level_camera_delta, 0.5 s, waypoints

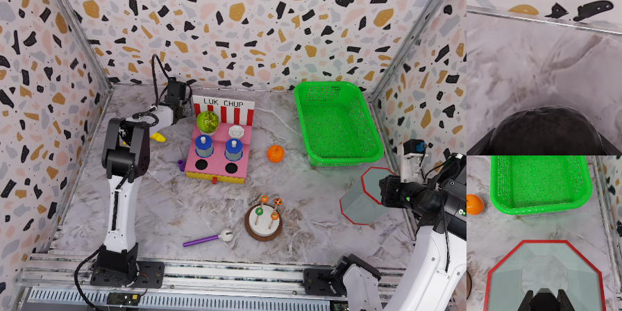R 387 581 282, 4 76 65, 100 1 -7, 20. L -210 813 725, -15 70 70, 98 2 19, 71. Camera 843, 2 85 53, 100 -2 0

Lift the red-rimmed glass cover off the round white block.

R559541477510513493493 L499501503501500499499
